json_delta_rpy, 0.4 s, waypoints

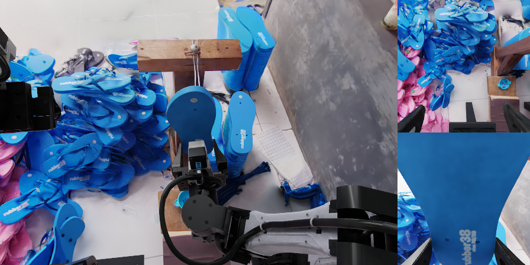R 256 -8 431, 100 -2 -7, -1 -99 12, 70. L 271 285 579, 45 0 -89, 1 -100 1, 92. Camera 23 41 951, 46 -9 -88, -10 -99 5

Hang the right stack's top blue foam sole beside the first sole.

{"right": {"position": {"x": 0.5, "y": 2.2, "z": 7.1}, "rotation": {"roll": 1.5, "pitch": -0.2, "yaw": 0.5}, "grip": 0.33}, "left": {"position": {"x": 0.0, "y": 0.0, "z": 0.1}}}
